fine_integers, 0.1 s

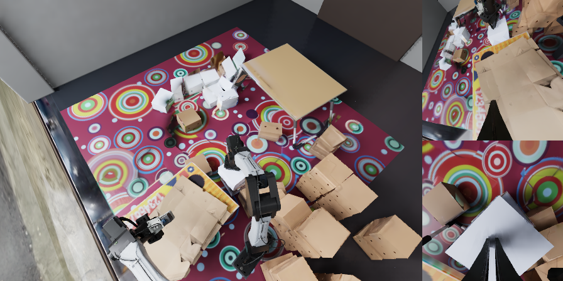R 320 -379 224, 14 -17 -97, -82 -57 -2, 11. L 347 37 369, 12 -75 -65, -91 17 -37, 0. Camera 85 36 1260, 35 -37 -86, -72 -69 0
32034,-37864,22398,26915,-14042,3175,1080,34660,3656,36870,14740,-20943,10648,0

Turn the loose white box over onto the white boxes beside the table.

31733,-37700,22372,26992,-14069,2767,968,34654,3657,36862,14741,-20942,10644,0
